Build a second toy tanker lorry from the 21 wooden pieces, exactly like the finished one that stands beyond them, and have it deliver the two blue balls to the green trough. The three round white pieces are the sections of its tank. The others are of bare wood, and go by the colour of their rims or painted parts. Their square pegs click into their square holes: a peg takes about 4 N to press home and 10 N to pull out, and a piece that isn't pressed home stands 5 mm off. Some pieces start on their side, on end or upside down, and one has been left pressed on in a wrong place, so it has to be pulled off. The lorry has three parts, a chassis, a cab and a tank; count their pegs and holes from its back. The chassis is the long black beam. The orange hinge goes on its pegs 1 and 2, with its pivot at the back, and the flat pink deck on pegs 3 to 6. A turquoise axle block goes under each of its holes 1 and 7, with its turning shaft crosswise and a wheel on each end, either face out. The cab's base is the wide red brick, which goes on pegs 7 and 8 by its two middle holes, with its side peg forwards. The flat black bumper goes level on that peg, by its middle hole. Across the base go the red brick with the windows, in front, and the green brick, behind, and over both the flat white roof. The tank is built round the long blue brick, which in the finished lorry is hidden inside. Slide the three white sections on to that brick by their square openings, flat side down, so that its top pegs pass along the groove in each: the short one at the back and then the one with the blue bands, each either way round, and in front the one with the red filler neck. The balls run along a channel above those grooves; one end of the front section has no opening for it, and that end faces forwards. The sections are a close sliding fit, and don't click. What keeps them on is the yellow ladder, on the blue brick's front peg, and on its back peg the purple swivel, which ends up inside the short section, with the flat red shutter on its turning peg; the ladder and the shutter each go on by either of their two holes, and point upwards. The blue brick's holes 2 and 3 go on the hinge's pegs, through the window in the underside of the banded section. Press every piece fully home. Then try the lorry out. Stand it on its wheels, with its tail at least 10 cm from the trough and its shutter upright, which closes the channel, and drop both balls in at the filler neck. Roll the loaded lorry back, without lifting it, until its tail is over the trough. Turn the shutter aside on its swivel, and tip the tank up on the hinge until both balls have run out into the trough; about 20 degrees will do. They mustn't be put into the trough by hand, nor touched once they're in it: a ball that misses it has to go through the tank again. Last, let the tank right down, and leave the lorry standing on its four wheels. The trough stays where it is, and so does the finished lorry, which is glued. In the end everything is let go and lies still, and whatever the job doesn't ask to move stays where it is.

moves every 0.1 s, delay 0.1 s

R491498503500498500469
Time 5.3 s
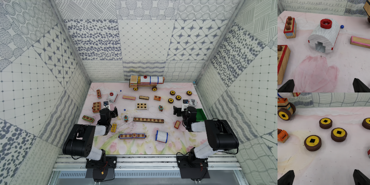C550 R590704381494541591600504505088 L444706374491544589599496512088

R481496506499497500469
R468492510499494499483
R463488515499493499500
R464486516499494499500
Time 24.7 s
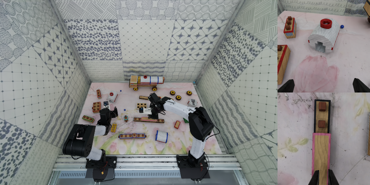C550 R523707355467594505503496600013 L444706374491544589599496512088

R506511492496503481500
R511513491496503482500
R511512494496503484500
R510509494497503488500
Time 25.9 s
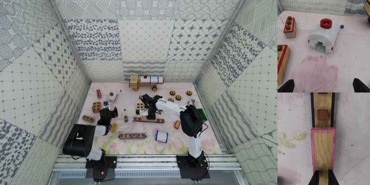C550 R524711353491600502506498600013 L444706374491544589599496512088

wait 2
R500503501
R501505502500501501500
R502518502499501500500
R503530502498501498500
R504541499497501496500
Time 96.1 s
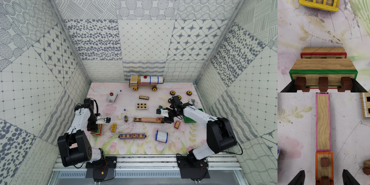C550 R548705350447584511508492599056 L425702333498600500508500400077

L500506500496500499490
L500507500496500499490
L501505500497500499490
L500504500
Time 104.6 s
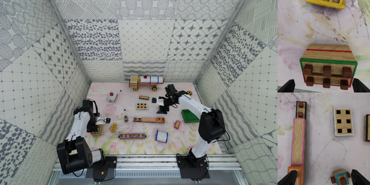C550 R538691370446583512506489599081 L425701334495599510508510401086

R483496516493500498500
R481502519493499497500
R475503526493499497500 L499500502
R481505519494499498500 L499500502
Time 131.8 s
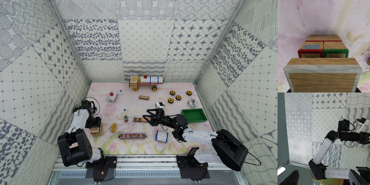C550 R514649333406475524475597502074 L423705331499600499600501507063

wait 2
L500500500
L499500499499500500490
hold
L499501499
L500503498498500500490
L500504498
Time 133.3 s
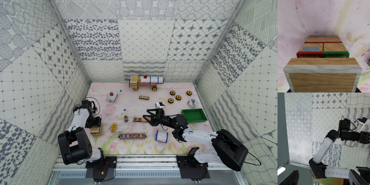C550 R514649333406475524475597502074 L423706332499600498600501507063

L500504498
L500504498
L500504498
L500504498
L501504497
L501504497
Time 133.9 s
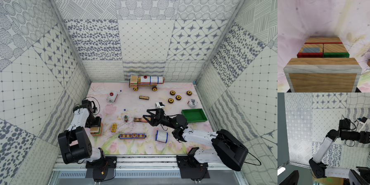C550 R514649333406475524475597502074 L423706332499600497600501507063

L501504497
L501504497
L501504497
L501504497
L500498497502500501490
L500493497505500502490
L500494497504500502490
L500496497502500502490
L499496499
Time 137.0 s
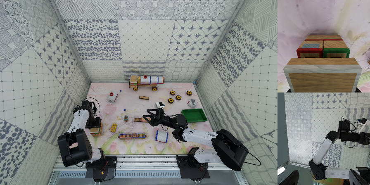C550 R514649333406475524475597502074 L423706331498600498600502507063

L500504499
L500504500
L501504500
L501504500
L501503499
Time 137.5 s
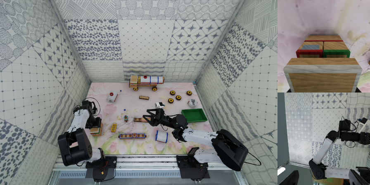C550 R514649333406475524475597502074 L423707331499600497600502507063

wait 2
L497512501499500501490
L494525501499500502490
L490535502498499504490
L488545502497499505490
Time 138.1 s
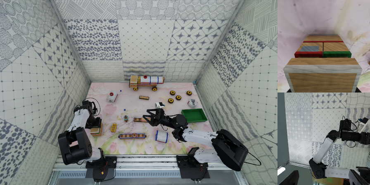C550 R514649333406475524475597502074 L423707331499600497600501507063

L487542504498499505490
L500500500500500500490
L500500500
L501496499
L500498500
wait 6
L500498500500500501525
L500498500500500501525
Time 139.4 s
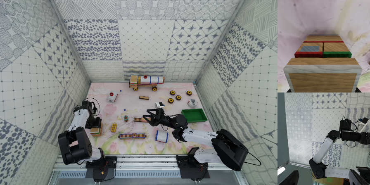C550 R514649333406475524475597502074 L423707331499600497600501507064

L500498500500500501522
L498498502
L498498504
L498498504
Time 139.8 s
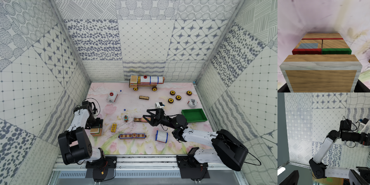C550 R514649333406475524475597502074 L423707330500600495600500507086

L498498504
L499499504
L499499504
L499499503
L499499502
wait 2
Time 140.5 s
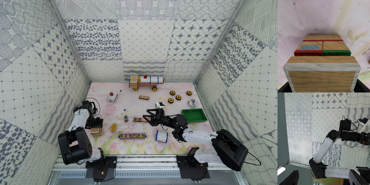C550 R514649333406475524475597502074 L423707331499600496600501507086

hold
L500490500503500501500
L501480500507500502500
L500477501509500501500
L500480499508499499500
L501491497503500497500
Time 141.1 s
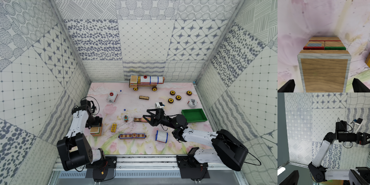C550 R514649333406475524475597502074 L423700332496600507600504507086

L502498496500500497500
L503501497499501497460
L502501498499501497460
L502501498499501497472
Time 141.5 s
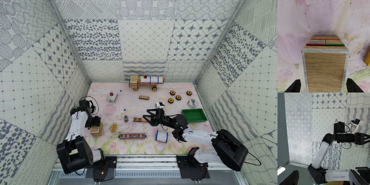C550 R514649333406475524475597502074 L423699332497600507600503508058

L502501498499501498492
L502501498
hold
hold
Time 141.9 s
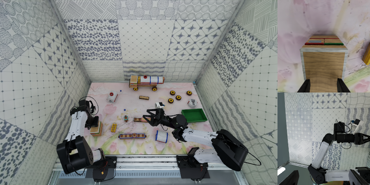C550 R514649333406475524475597502074 L423699331498600507600501508040

hold
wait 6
L499505500500499499500
L499509500
L499521500498500498500
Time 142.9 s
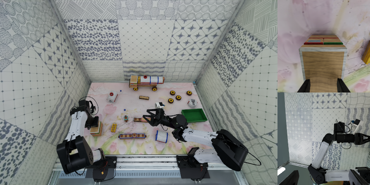C550 R514649333406475524475597502074 L423699331499600507600501508040

L501533499496500498500
L501541498494501497500
L501547497493501497500
L501545498493501498500
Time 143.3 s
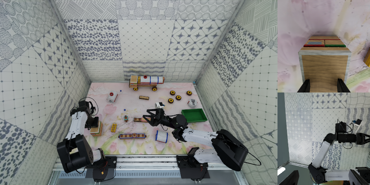C550 R514649333406475524475597502074 L423702331500600506600500508040

L501542499494501499500
L501538499495500499500
L500500500500500500500
L500500500
hold
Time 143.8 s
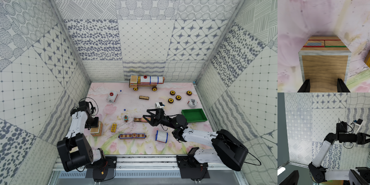C550 R514649333406475524475597502074 L423703331500600505600499508040

L500502500
L500502500
L500502500
L500502500
L500502500
L500502500
hold
R506505506501500498500 L500497500502500501500
R513509512501500496500 L500493500504500502500
R521516520502500492500 L501490500506500502500
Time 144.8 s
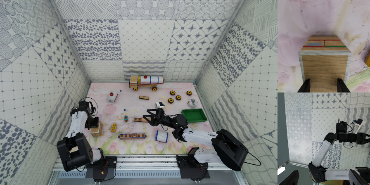C550 R515650334406475524475597502074 L423703331500600505600499508040

R526521523502498489500 L501487500507500503500
R524524521502497488500 L501487499506500502500
R524525520503495486500 L501491499504500501500
R523524519503494485500 L501495498
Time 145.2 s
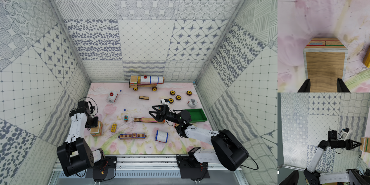C550 R525656344405485526485599505074 L422699332498599512600501508040

R525521522504494485500 L502497498
R517517514503494488500 L502497498
R517520514502493488500 L502497498
R520522516503494486500 L502497498
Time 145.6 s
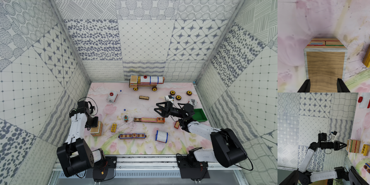C550 R532659351403494524496600508074 L422699332498599512600501508040

R528523523503495484500 L502498498
R521519517502496488500 L501499498
R520523514501495487500
R522528514500494486500
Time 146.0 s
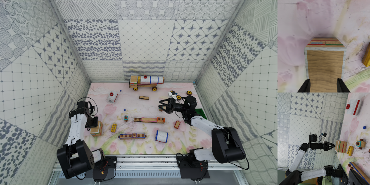C550 R540664359403507522510599514074 L423699332498599513600501508040

R529527521501495484500
R533528521501496483500
R531532515500495482500
R529533509499494483500
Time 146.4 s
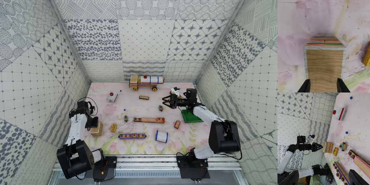C550 R549667370405520523525595519074 L423699331498599513600501508040

R529532508499494482500
R531531509499495481500
R529527508499496482500
R530527510499496481500
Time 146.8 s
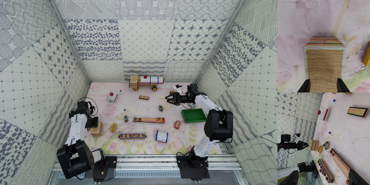C550 R558675378409536521540588524074 L423699331498599513600501508040

R530527511499496481500
R528525512499496482500
R530525512499497482500
R531525514500497481500
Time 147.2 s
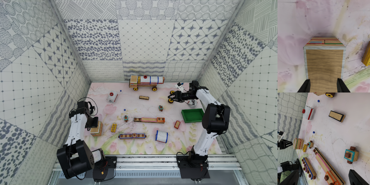C550 R566680385417551521555578530074 L423699331498599513600501508040

R528523512499498483500
R530525514499498482500
R531526515499498481500
R528523513499498483500
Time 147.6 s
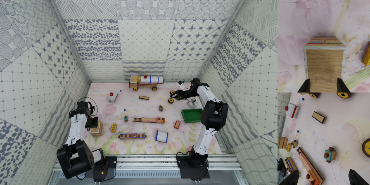C550 R574686392427564523568565535074 L423699331498599513600501508040

R529525513499498482500
R531527514499498480500
R527523512498498483500
R528526514499498481500
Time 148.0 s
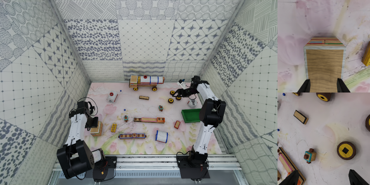C550 R583692401441576526579548540074 L423699331498599513600501508040

R530529515499498480500
R524524510499499484500
R525527512499499482500
R525527513500499481500
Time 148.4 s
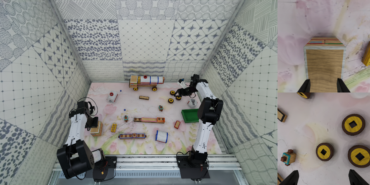C550 R589697405453584527584534541074 L423699331498599513600501508040

R521523514501498483500
R518524512501498484500
R516523510501498485500
R514521511501498485500
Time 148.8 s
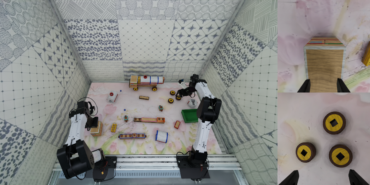C550 R596703410468590530589517543074 L423699331498599513600501508040

R510521509500498487500
R506518505499499491500
R504516504499499493500
R503516502499499494500
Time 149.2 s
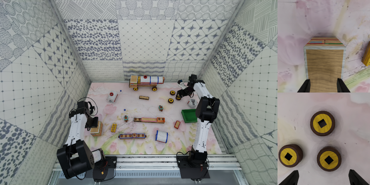C550 R599706413477592532589507544074 L423699331498599513600501508040

R502518501499499494500
R501521499498499494500
R500523498497499495500
R500521498497500495500
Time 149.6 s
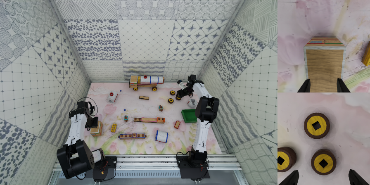C550 R599708414482592534589501545074 L423699331498599513600501508040

R500519497497500496500
R499518495496500498500
R499516494495500499500
R499514494495500499500
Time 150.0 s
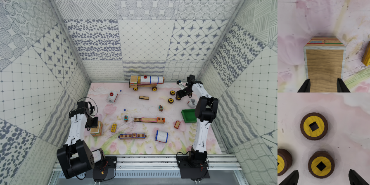C550 R600709415485592535589498545074 L423699331498599513600501508040

R499514494495500500500
R498514494495500500500
R498512494496500500500
R498507495497500500500
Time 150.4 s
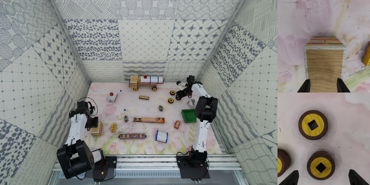C550 R600712415485593534589498545074 L423699331498599513600501508040

R499503496
R499502496
R500502497
R500502497
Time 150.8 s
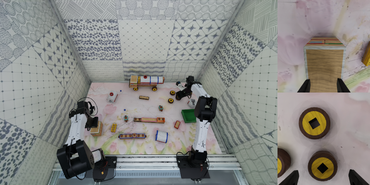C550 R599713414485594532589499545074 L423699331498599513600501508040

hold
hold
hold
R500498501
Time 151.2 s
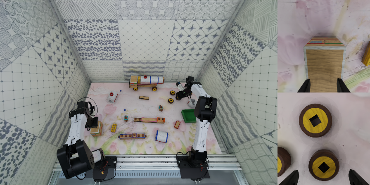C550 R599713413485594531589499545074 L423699331498599513600501508040

R500498501
R500498501
R500498501
R500498501
R500498501
R500504502
R499508503
R499512503
R499513504
R499514504
R499515505
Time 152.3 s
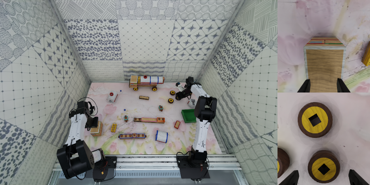C550 R599715413485594531589499545074 L423699331498599513600501508040

R498516504
R498516504
R498512504
R499509504
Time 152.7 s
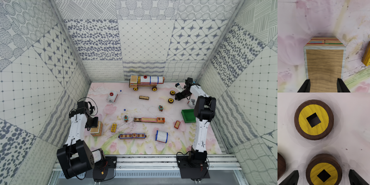C550 R599718414485594531589499546074 L423699331498599513600501508040

R500506503
R500505503
R500505503
R500505502
